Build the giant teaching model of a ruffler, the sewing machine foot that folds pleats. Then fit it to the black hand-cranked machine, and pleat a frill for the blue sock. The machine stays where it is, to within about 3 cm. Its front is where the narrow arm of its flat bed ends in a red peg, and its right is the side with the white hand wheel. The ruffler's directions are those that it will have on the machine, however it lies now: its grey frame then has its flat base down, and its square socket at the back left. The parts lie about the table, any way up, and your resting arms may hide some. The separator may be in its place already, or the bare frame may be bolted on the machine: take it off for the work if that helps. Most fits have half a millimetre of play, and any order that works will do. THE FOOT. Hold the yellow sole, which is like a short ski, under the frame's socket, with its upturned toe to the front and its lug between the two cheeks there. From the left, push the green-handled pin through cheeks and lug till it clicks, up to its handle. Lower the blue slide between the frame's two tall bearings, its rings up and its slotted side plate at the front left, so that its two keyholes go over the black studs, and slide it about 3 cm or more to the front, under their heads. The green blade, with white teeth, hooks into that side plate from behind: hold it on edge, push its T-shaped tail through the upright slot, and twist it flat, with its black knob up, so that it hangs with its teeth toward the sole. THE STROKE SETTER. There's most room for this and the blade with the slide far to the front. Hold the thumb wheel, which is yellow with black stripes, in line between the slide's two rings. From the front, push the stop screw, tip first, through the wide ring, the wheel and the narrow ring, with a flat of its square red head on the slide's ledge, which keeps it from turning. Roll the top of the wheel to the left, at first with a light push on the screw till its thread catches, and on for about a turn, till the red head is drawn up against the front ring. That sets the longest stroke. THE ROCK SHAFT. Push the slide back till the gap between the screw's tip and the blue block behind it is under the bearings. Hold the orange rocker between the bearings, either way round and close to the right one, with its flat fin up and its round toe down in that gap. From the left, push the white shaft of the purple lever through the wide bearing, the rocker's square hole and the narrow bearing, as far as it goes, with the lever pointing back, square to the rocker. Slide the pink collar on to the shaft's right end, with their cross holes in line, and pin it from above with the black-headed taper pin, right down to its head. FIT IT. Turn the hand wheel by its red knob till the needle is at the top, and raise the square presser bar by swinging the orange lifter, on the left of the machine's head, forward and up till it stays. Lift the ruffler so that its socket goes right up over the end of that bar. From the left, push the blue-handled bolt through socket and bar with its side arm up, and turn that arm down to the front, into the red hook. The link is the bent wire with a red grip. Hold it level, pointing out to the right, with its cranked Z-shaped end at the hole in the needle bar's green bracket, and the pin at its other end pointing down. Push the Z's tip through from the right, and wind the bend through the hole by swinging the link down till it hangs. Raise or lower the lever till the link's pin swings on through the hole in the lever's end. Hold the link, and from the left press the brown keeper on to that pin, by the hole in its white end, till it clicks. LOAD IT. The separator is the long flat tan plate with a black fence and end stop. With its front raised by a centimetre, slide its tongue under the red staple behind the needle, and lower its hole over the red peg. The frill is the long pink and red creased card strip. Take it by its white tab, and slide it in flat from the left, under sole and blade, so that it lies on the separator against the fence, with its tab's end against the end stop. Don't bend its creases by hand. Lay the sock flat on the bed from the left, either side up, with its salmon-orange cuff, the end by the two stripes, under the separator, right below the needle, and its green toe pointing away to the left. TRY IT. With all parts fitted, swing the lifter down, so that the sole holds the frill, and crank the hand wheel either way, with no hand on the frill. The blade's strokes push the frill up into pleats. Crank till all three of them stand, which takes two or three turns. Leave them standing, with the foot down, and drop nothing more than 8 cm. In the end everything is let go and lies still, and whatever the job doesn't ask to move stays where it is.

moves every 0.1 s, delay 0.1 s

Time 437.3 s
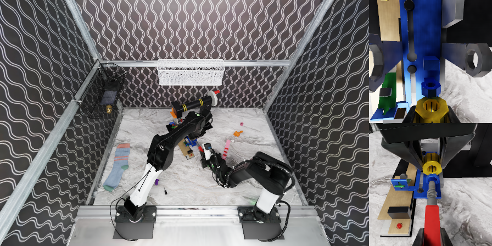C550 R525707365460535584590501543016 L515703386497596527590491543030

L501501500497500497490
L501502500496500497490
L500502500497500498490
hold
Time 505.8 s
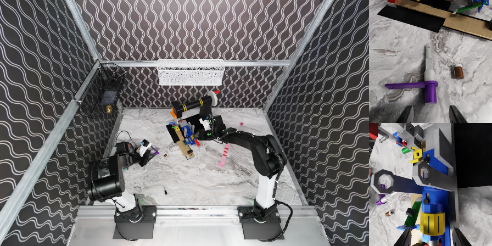C550 R518703389433565536574557536045 L449713363561557555570492429040

R500502499
R500502499
R500502500
R500502500
R500502500
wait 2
R500502500
R499505501501500498500
R499507503501500495500
R494507505503500495500
R491506508504501495500
R493502507504501497500
R494502508504502498500
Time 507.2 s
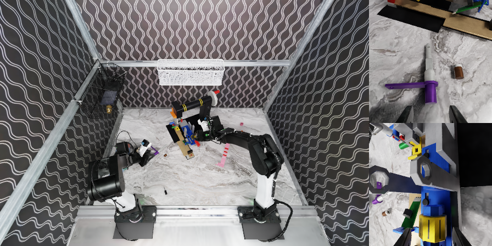C550 R515706389434567534575555537045 L449713363561557555570492429040

R496502508504502499500
R494502508505502499500
R494502507504502499500
R495502505503502499500
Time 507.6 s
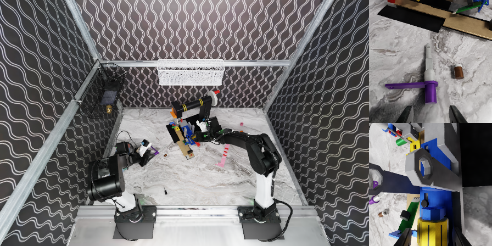C550 R514708389435568534575554537045 L449713363561557555570492429040

R497502505503502499500
R498502505
R498502504
R498502504
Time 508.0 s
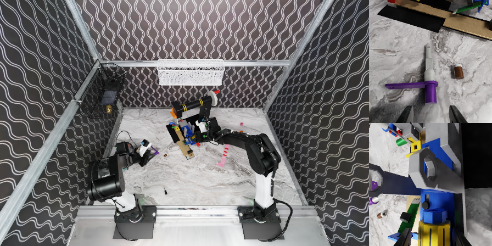C550 R513709389435568534576553538045 L449713363561557555570492429040

R499502503
R499502503
R499502503
R499501503
R500502502
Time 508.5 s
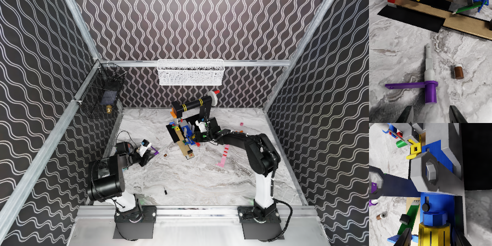C550 R513709390435567536576552539045 L449713363561557555570492429040

hold
hold
hold
hold
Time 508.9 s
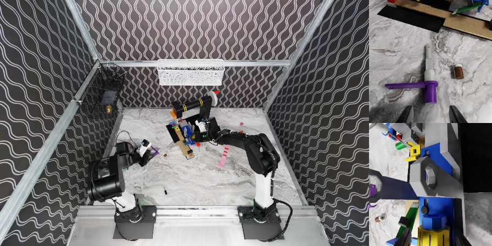C550 R513709390436567537576552539045 L449713363561557555570492429040

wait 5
R500501499499500500479
R500501499499500500479
R500500499499499500489
R500499499500499500493
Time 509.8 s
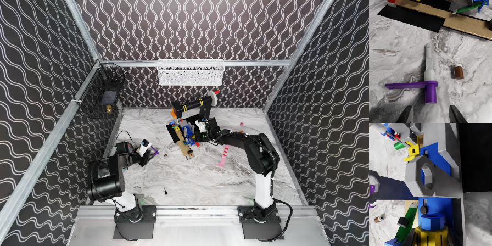C550 R513709390436567537577552538032 L449713363561557555570492429040

R500499499500499500493
R500499499500499500493
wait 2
R504502499501500496490
R507505500502501492490
R508505499504501488490
R508504499505502485490
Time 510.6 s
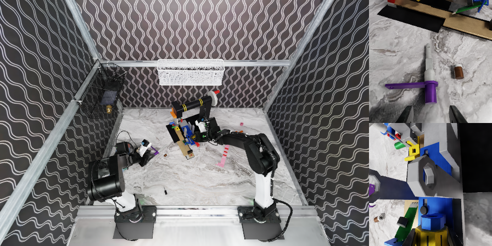C550 R513709390437568537577551539032 L449713363561557555570492429040

R510505499506503482490
R511505499507503480490
R512505499508503478490
R514504498508504477490
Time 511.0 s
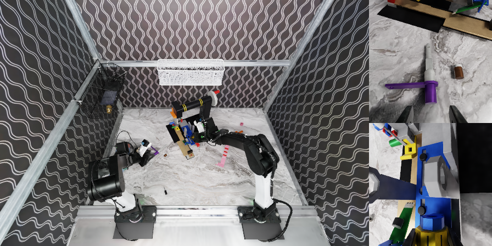C550 R513709390445572542582539541032 L449713363561557555570492429040

R514504498509504476490
R515503498509504475490
R515503497509504475490
R516502497509504475490
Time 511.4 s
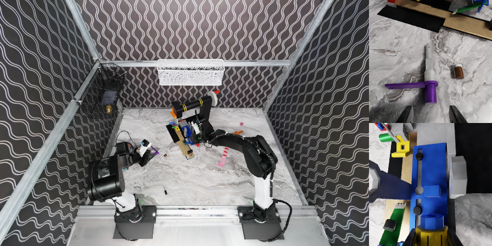C550 R513709390460577550589518543032 L449713363561557555570492429040

R516501496509504476490
R516501496508504476490
R515500497508504476490
R514499498509504476490
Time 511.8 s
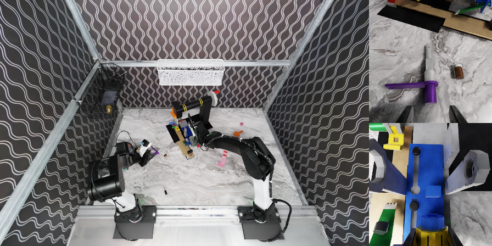C550 R514709389474578557590499543032 L449713363561557555570492429040

R513499500510504476490
R513498501510504477490
R511498501509504478490
R510498501509504478490
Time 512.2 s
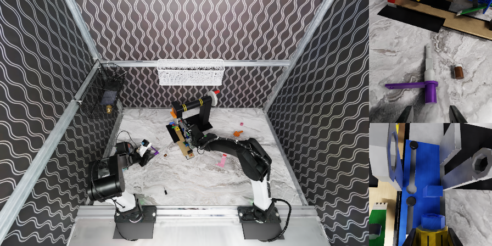C550 R515709388491576564588475541032 L449713363561557555570492429040

R510498501508504479490
R509497500508503481490
R509497500508503482490
R508497500508503483490
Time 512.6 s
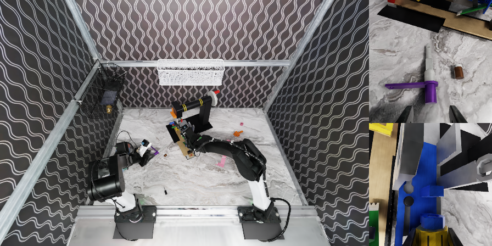C550 R515709388504571570582458538032 L449713363561557555570492429040

R506498499506503486490
R503500499504502490490
R503500498502501493490
R503500498501501495490
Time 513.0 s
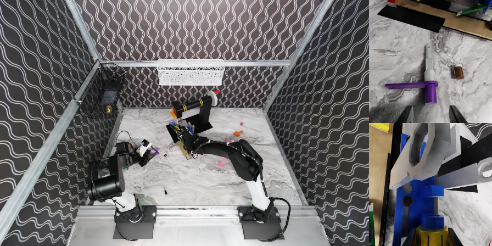C550 R515709388511567574578448535032 L449713363561557555570492429040

R502500499501501496490
R502500498501501497490
R502500498501501497490
R502500498501501497490
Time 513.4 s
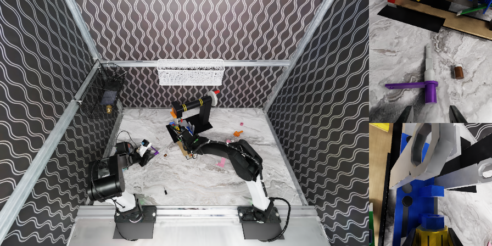C550 R515709388512566574577447535032 L449713363561557555570492429040

R503500499501501497490
R502500499
R502500499
R502500499
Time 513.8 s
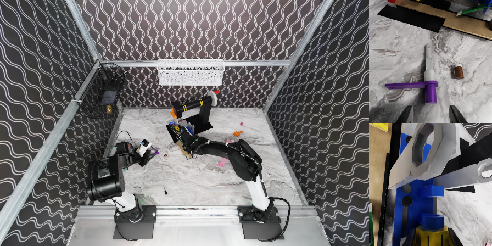C550 R515709388513565574576446535032 L449713363561557555570492429040

R502500499
R502500499
R502501499
R502501499
R502501499499501499514
R502501499499501499509
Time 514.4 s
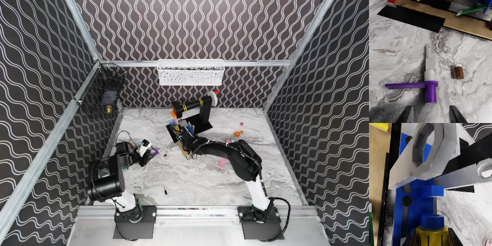C550 R515709388514565575576445534033 L449713363561557555570492429040

R502501499499501500506
R499503499
R499503501
R499503501
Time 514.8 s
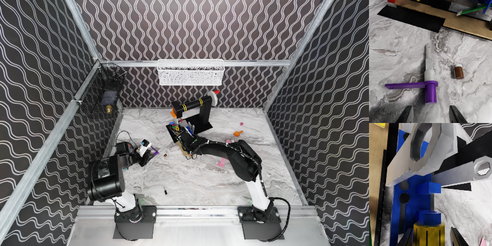C550 R516709388516565575575443534040 L449713363561557555570492429040

R499503501
R500501498498500501507
R500500496498500499507
R497495494498500500500
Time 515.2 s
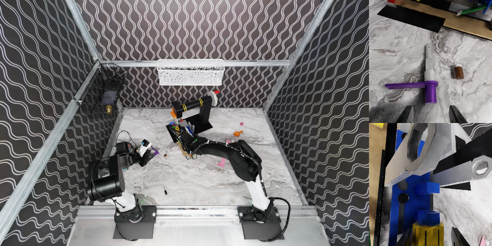C550 R516708388517564575575443533044 L449713363561557555570492429040

R492491493497499501500
R486489494496498506500
R482487496496497512500
R485485501496498517500
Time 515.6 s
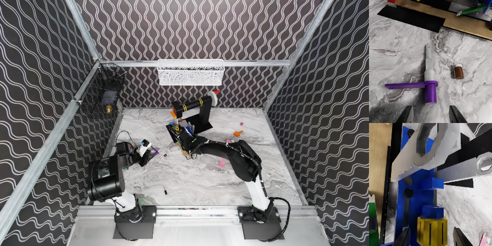C550 R515708386516568572576445536046 L449713363561557555570492429040

R486484502495498520500
R486481502494497525500
R484479502493496528500
R485477501493496530500
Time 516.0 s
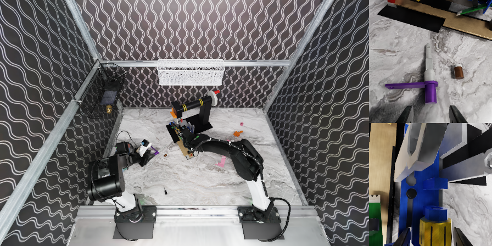C550 R515710386507576565582458539046 L449713363561557555570492429040

R485474502494496532500
R485471504495496533500
R485469505496496533500
R484467508496496533500
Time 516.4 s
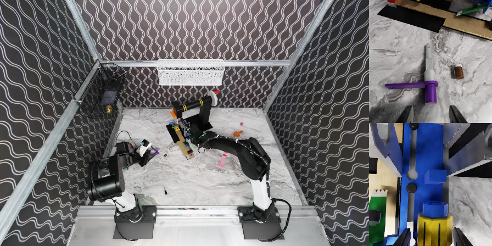C550 R516711385489584554589484543046 L449713363561557555570492429040

R485465509497497533500
R486463510498497533500
R486461511499497533500
R488460513500498533500
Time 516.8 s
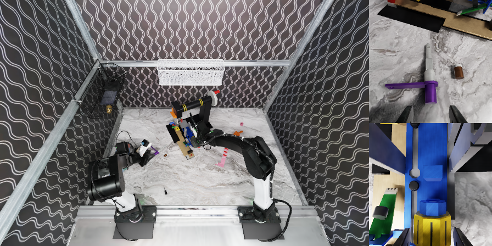C550 R516712384469585542590512543046 L449713363561557555570492429040

R490459514500498533500
R491460514500498532500
R491459514501498532500
R492461514504499525500
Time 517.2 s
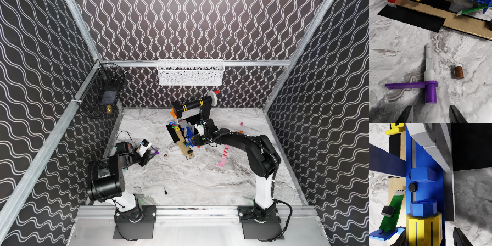C550 R517712385449579533584539538046 L449713363561557555570492429040

R494464513507499517500
R497467514509500511500
R499470514510500508500
R502473514510501506500
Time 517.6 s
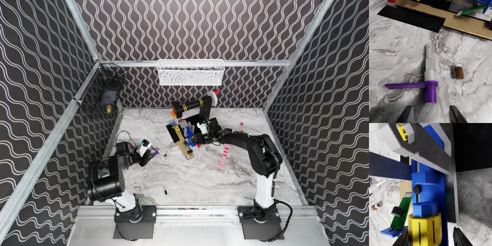C550 R517710385440574530579551534047 L449713363561557555570492429040

R502473514510501505500
R502473514510501504500
R501473514510501504500
R501473514511501504500
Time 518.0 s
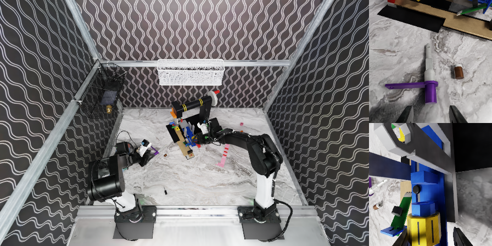C550 R517710385438573529578552534047 L449713363561557555570492429040

R501473514511501504500
R501473514511501504500
R501474513510501504500
R499478511508500503500
R498486506506500501500
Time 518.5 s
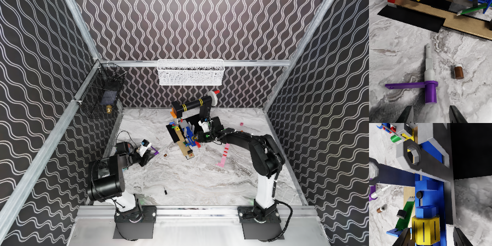C550 R518706388437570534577553535047 L449713363561557555570492429040

R498496502
hold
hold
hold
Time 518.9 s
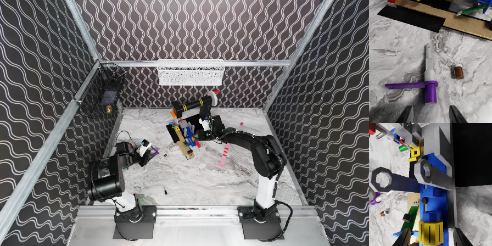C550 R518703389436568537577552537047 L449713363561557555570492429040

hold
R497505498499500500494 L499500510503497501500
R493508496499499500494 L498500519506494502500
R491511495 L502506517504494502500
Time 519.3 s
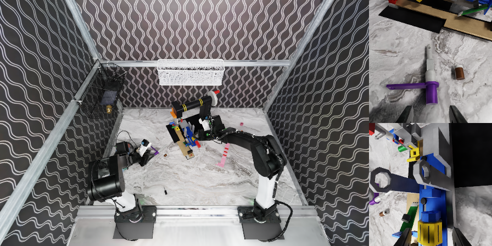C550 R518703389437568537577551538043 L449713364560557556571493430040

R491514494 L507514509501496501500
R492516494 L509517503499497501500
R495516495 L506513501
R495517496 L504511503
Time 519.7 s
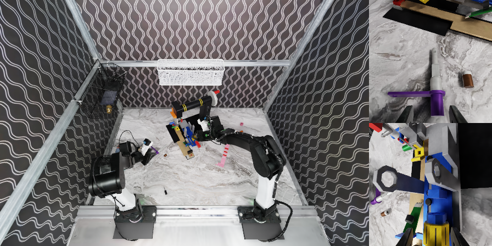C550 R516703389436567538576551540041 L451716367558556559573495432040

R495519495497501500500 L503510504500499501500
R494521495497501500500 L504512503
R495522495496501499500 L504511501
R496519496496501499500 L505509500499500500500
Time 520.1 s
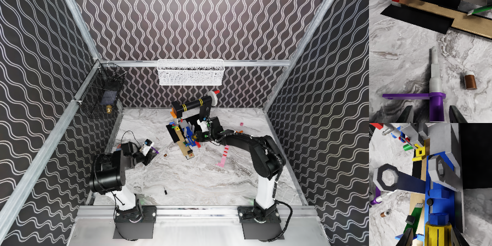C550 R515704388435566539576551540041 L452718367558556559574495433040

R496519496496501499500 L505510498498500500500
R497519496495501499500 L505511497
R497519496495501499500 L504510497
R497519495495500500500 L502508498
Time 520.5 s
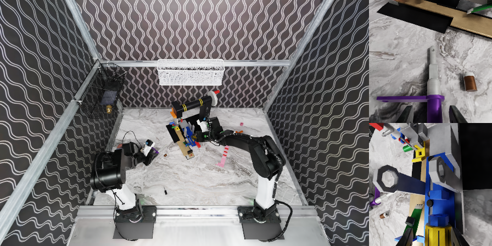C550 R515704388436566540577550540041 L453719368559556558573494432040

R497519495495500499500 L501506499
R497518495495500499500 L501506499
R498513495496500499500 L501505498
R500506497 L501504499
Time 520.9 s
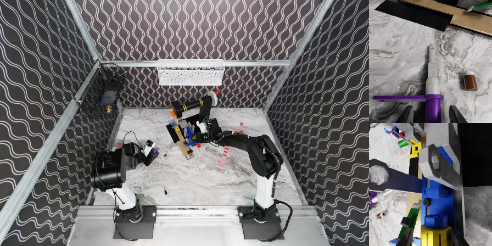C550 R514707388436567538577551539041 L453720367558557558573493432040

hold
hold
hold
hold
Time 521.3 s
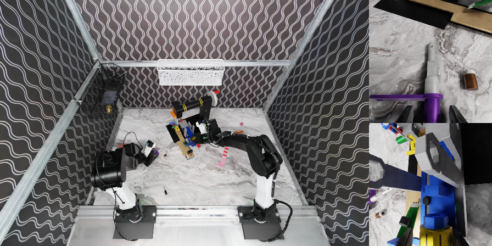C550 R513709387437568537577551538041 L453721367558557558574493433040

hold
R501501500500500500483 L500500500499501500460
R501501499500500500483 L500500500499501500460
R500499500500500500491 L500500500499500500482
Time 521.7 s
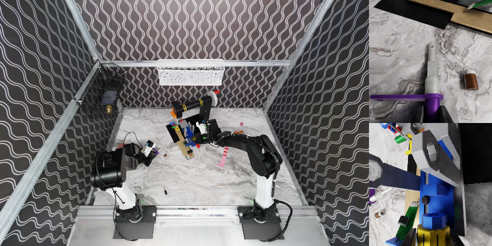C550 R514709387437568537577551538033 L453721367558557558574493433017

R499498499500499501493 L500499500499500500486
R499498500500499501493 L500499500499500500486
R499499499500499501493 L500499500499500500486
hold
R499499499
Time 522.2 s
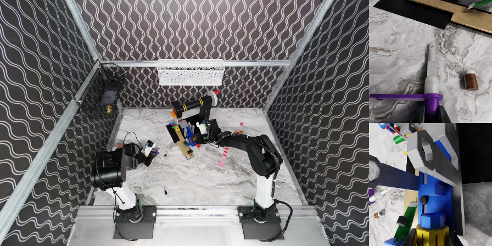C550 R514709387437568538577551537032 L454721367558558558574493433015

R502501500501500496490
R506504501502501492490
R507504501504501488490
R507504502505502485490
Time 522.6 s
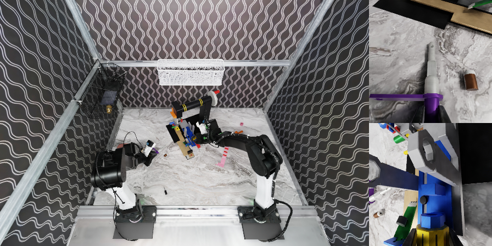C550 R514709387437568538578550538032 L454721367558558557574493433015

R508503501506503481490
R509503502507503479490
R511503502508503477490
R512503503509504475490
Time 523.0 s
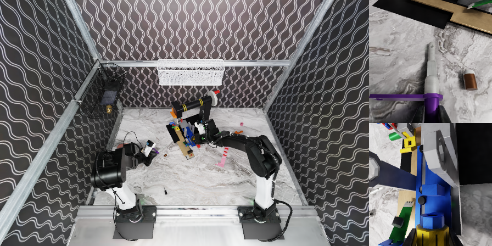C550 R514709388446573542583539540032 L454721367558558557574492433015

R512502503510504475490
R512501503510504474490
R512501503510504474490
R511500503510504474490
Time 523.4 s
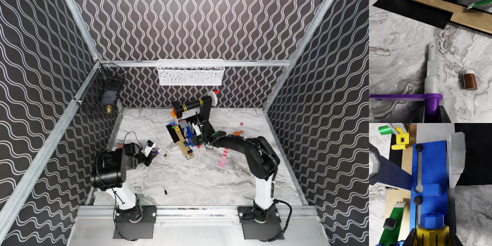C550 R514710388460578549589519542032 L454721367558558557574492433015

R511500503510503475490
R511500503510503475490
R511499503510503475490
R511499502510504474490
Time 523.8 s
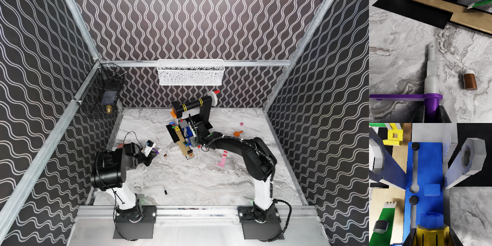C550 R515709388476579557591497542032 L454721367558558557574492433015

R510498502510504474490
R510498502510504474490
R510497502510503475490
R509497501510503476490
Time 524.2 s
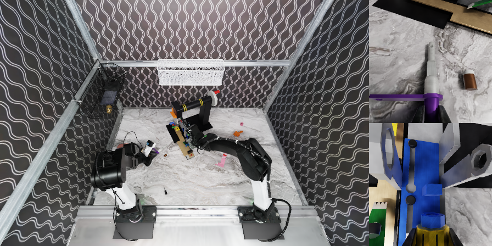C550 R515710388491576564588476540032 L454721367558558557574492433015

R508496501509503477490
R507496501509503478490
R507496501508503479490
R507496501508503480490
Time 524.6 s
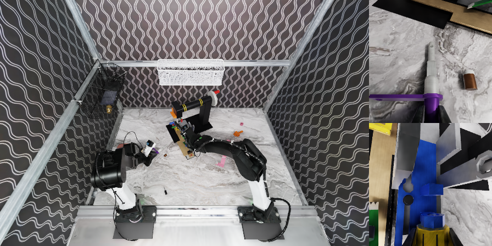C550 R515710388504572570583458538032 L454721367558558557574492433015

R504497500506502484490
R501499499505501488490
R501499499503501491490
R501500499502501493490
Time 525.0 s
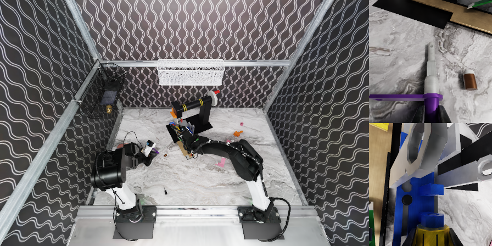C550 R515709388511567573578449535032 L454721367558558557574492433016

R501500499502501494490
R501500499502501494490
R501500499502501494490
R501500499502501494514
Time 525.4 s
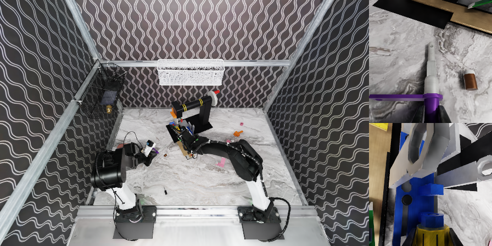C550 R515709388512567573578448535032 L454721367558558557574492433016

R501500499501501495509
R501500499500500497506
R502503499
R503503500
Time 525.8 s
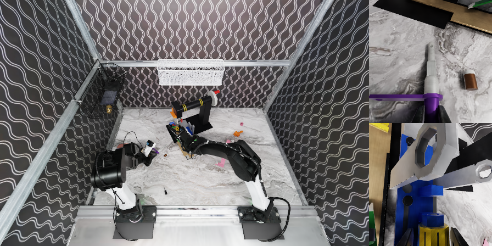C550 R515708388515565575576444533040 L454721367558558557574493433015

R503503500
R503503500
R503501497498501498506
R504500495498502497506
R500495493497501499500
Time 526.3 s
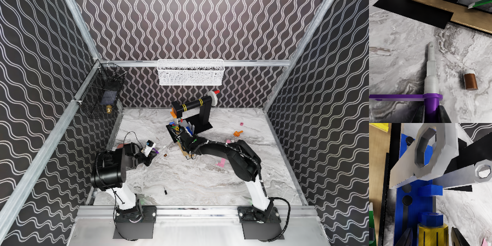C550 R515708388516565575575443534044 L454721367558558557574493433015

R495491492
R490489494497500507500
R484487498497499514500
R486487501496499520500
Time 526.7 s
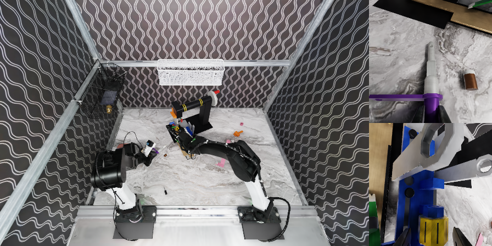C550 R515708386518567572573442536046 L454721367558558557574493433015

R487486501494498523500
R486483501493498528500
R485480500492497530500
R486478500492497533500
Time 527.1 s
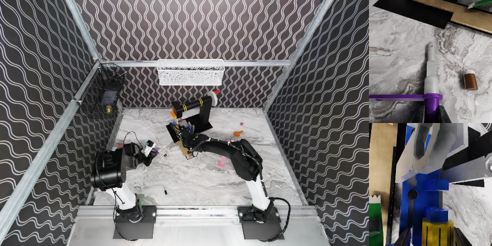C550 R515710386509575566580456540046 L454721367558558557574493433016

R486475501492497534500
R486473501493497535500
R486471503494498535500
R486469503494498535500
